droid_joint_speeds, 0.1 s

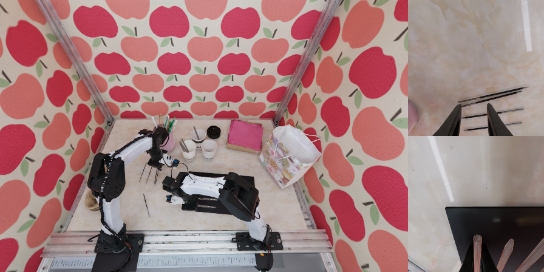R joints 64 115 81 -65 4 -20, 155 -15 18, -2 -19 -98, 99 -11 0, 7. L joints -21 114 89 -66 5 88, 344 163 60, -4 -7 -100, -95 32 1, 30. Camera -114 -48 890, 63 -2 -78, -1 -100 1

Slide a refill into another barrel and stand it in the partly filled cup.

[0.00, 0.00, 0.00, 0.00, 0.00, 0.00, 1.00, 0.19, -0.33, -0.41, 0.16, -0.08, -1.58, 0.72]
